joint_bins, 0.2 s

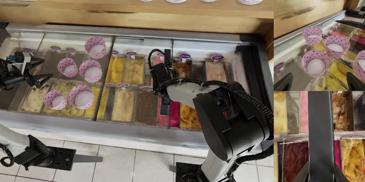R joints 31 111 57 -14 19 29, 366 -153 28, 48 -8 -87, -5 -100 7, 36. L joints 39 109 62 -34 71 82, 361 394 139, 63 -71 -32, -75 -66 0, 93. Camera 28 -88 730, 40 9 -91, 11 -99 -5

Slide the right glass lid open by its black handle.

131 131 133 125 129 131 78 128 128 128 128 128 128 255
